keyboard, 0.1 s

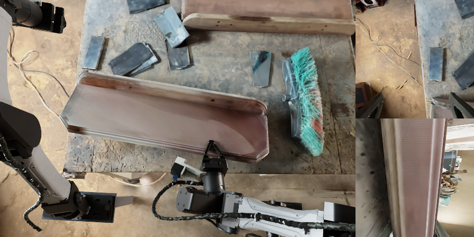R 95 735 126, 0 35 94, 5 -93 35, 37. L -359 596 451, -6 89 45, 99 12 -10, 88. Camera 808, 0 96 28, 100 0 0

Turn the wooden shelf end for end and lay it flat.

R> x37 L> r1
